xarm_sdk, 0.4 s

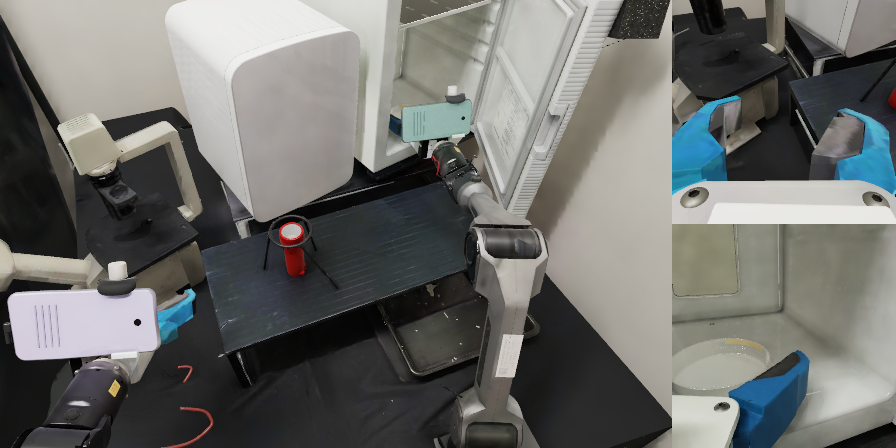R 654 -495 258, 97 -25 -5, -24 -97 4, 115. L 342 145 269, 86 -31 -40, -34 -94 0, 70. Camera -121 37 839, 63 -27 -73, -39 -92 0
right.set_servo_cartesian([654.4, -495.3, 257.7, 143.4, -86.4, 22.4])
right.set_gripper_position(721)
left.set_servo_cartesian([341.9, 145.0, 269.3, 179.6, -66.3, -19.4])
left.set_gripper_position(439)

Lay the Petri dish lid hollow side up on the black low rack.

right.set_servo_cartesian([667.8, -491.1, 251.7, 147.8, -85.9, 18.2])
right.set_gripper_position(726)
left.set_servo_cartesian([342.1, 145.1, 269.4, 179.4, -66.3, -19.1])
left.set_gripper_position(440)
